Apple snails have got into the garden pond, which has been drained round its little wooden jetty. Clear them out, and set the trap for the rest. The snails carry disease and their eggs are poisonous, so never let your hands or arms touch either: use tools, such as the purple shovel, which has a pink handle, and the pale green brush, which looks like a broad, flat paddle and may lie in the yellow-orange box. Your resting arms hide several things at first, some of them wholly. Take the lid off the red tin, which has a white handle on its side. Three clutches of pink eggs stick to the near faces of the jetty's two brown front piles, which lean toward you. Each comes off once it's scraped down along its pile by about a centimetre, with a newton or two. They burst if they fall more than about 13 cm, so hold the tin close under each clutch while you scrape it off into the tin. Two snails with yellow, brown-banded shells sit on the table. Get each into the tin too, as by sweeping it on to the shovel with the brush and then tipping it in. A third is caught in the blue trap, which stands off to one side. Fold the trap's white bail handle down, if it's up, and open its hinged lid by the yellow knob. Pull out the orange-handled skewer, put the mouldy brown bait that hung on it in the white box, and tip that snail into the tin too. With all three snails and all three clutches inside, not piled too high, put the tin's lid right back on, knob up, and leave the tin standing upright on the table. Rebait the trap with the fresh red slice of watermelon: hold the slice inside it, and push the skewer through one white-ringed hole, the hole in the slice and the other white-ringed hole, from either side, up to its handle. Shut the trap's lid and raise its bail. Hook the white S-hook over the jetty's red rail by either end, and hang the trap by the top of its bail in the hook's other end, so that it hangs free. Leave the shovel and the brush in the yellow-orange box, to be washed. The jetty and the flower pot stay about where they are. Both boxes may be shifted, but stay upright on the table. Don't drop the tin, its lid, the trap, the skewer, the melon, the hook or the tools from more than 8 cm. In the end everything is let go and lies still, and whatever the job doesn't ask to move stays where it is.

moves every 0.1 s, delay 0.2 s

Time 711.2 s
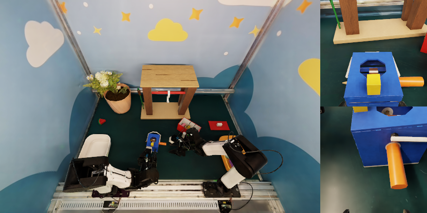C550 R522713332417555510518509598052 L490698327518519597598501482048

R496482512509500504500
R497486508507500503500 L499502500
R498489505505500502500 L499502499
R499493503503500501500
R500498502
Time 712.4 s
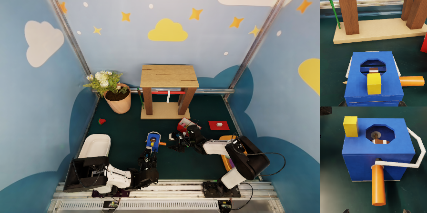C550 R520707337415550516517499598052 L490698327518519597598501481048

hold
hold
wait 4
R494506503499499500500 L504500509500498500500
R487510506499498500500 L507502518500496500500
R488509506 L508501516500496499500
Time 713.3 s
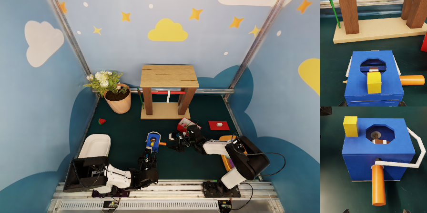C550 R520707337415550516517499598052 L490698327518519596598501481048

R492505503 L509496511500498497500
R494502500 L509492506501500496500
R492503501 L507493507501500497500
R485508502 L507495514
R479512503 L508497519
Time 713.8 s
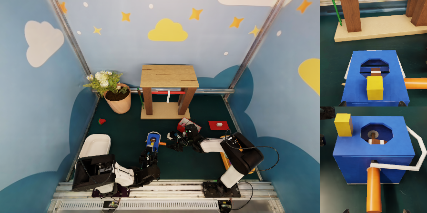C550 R517709339414550514516500599052 L490700330515521597599502484048

R479513503 L509498519
R482510504 L511495515502501497500
R489505505 L510495510501502498500
R493502504 L508495506
R496501502 L507495504
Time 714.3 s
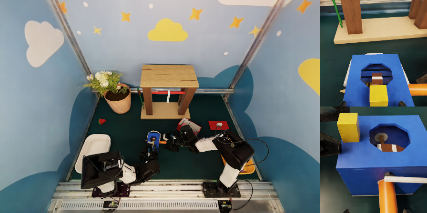C550 R511714339414550513515500599052 L491701335514520597599501485048

R497502501 L506495504
R497503500 L506495504
R497503500 L505496504
R498503499 L504496503
R499502499 L502497502
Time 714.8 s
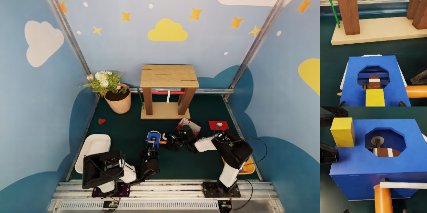C550 R510713340414550514516500599052 L492701336515521597599501484048

R500501500500500500460 L501498501501499499460
R500500500500500500460 L500499501501499499460
R500501500500499500468 L500500501501499500472
R500501497499499500485 L500500500500500500486
R500500497499498500486 L500500500500500500486
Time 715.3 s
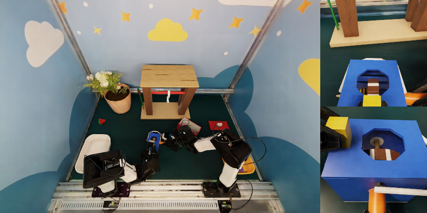C550 R510714341415550515517499599015 L492700337515519597599501484016

R500501497499498500486 L500500500500500500486
R500501497499498500486
R500501497 L501495501493500501490
R500501497 L501491503486500502490
R500501497 L501488504480501503490
R500502495 L500488503478501503490
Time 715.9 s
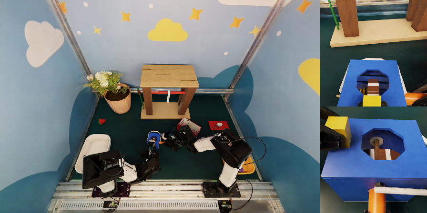C550 R510713341415550516517499598015 L493699337515524596599502484016

R500503493 L500491502476500503490
R500503493 L500491502476500503490
R500503494 L500490503476499502490
R499503494 L499490503476500502490
R499503494 L499490503475500502490
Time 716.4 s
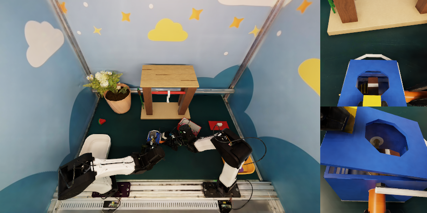C550 R510713342414549516517498598015 L493694340513551585599502484016

R499503494 L499491503476500502490
R499502495 L499492504476499503490
R499502496 L500493505477499503490
R499502496 L500494506477499503490
R500501496 L500495506477499503490
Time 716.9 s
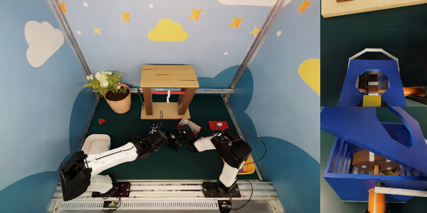C550 R510713341415550515517499599015 L494689344511575566599500484016

R500501496 L500495507477500503490
R500501497 L500496508477500504490
R500501497 L501497508477500504490
R500501497 L501498508477500504490
R500501497 L501499508478500504490
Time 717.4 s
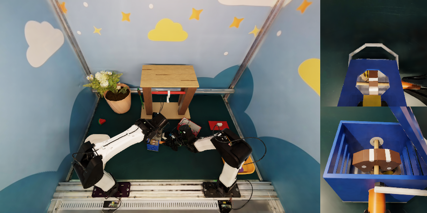C550 R510714341415550515517499599015 L494686348507591540599499485016

R500500498 L501499509478500503490
L500501505484500502490
L500502501490500501490
L499503498496500500518
L500503499498500500518
